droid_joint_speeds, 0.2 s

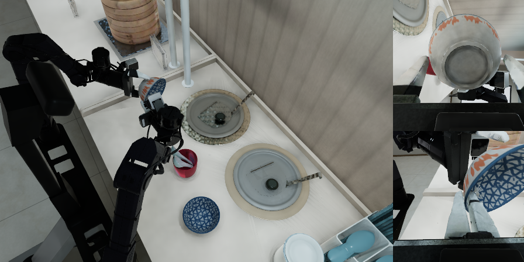R joints 37 117 -61 -55 53 -6, 328 55 205, 2 100 -2, 100 -2 -7, 5. L joints -23 94 -36 -55 -24 -79, 368 100 211, 65 -75 -16, 6 -17 98, 101. Camera 113 -559 920, 33 47 -82, 81 -59 -1

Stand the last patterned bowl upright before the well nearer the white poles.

[0.00, 0.00, 0.00, 0.00, -0.01, 0.00, 1.00, 0.00, 0.00, 0.00, 0.00, 0.01, 0.00, 0.00]
